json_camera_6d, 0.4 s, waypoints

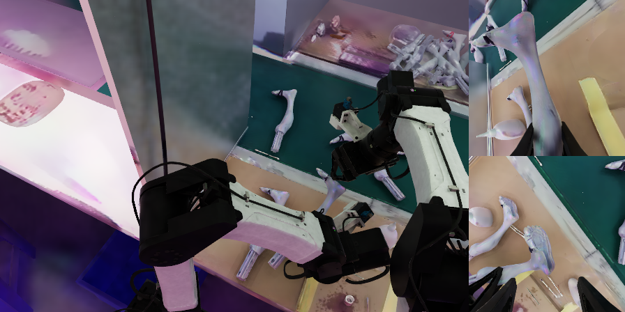R 235 30 804, -22 42 88, 90 -26 35, 65. L 163 149 820, 6 -17 98, 57 81 11, 26. Camera 809, 0 -64 -77
{"right": {"position": [0.235, 0.030, 0.804], "rotation": [-0.372, -0.871, 0.320, 0.901, -0.256, 0.351], "gripper": 0.065}, "left": {"position": [0.163, 0.149, 0.820], "rotation": [0.818, -0.555, -0.151, 0.572, 0.814, 0.106], "gripper": 0.026}}

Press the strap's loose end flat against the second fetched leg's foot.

{"right": {"position": [0.330, 0.080, 0.723], "rotation": [0.193, -0.924, 0.329, 0.980, 0.164, -0.113], "gripper": 0.066}, "left": {"position": [0.155, 0.147, 0.837], "rotation": [0.674, -0.738, -0.022, 0.723, 0.666, -0.184], "gripper": 0.000}}
